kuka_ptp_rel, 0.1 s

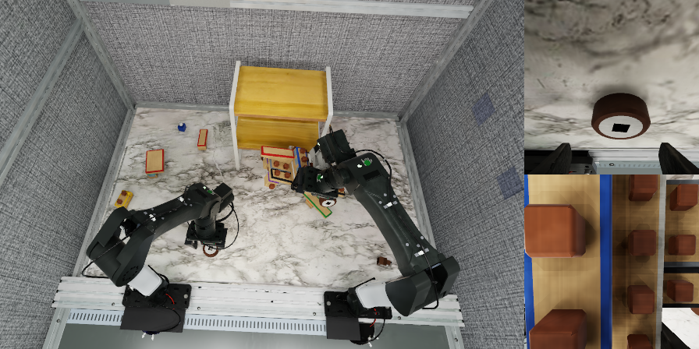R joints 26 85 87 -70 -17 30, 276 -116 238, 20 41 -89, 3 -91 -42, 63. L joints -36 93 54 -66 9 -33, 148 164 46, -29 2 -96, -3 -100 -2, 73. Camera -91 0 981, 48 0 -88, 4 -100 2

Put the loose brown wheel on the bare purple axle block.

R: GRIP(22.2)
L: PTP_REL {A1 -0.16, A2 0.38, A3 -0.82, A4 1.32, A5 -0.09, A6 -0.22}
L: GRIP(74.2)
